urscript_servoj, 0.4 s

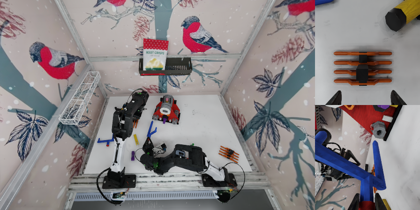R joints 80 134 67 54 75 91, 244 129 85, 99 8 -8, -6 -20 -98, 18. L joints -18 132 117 -76 -24 -98, 448 245 88, 8 40 -91, 99 -15 2, 60. Camera -124 54 897, 64 1 -77, -1 -100 -2
servoj([1.3982, 2.3332, 1.1642, 0.9414, 1.3042, 1.5950]) # right
rq_move(206) # right
servoj([-0.3061, 2.3118, 2.0415, -1.3195, -0.4149, -1.7177]) # left
rq_move(91) # left

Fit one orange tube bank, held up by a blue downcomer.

servoj([1.4005, 2.3452, 1.1403, 0.9005, 1.3329, 1.6205]) # right
rq_move(244) # right
servoj([-0.2999, 2.3140, 2.0124, -1.3000, -0.4210, -1.7033]) # left
rq_move(90) # left
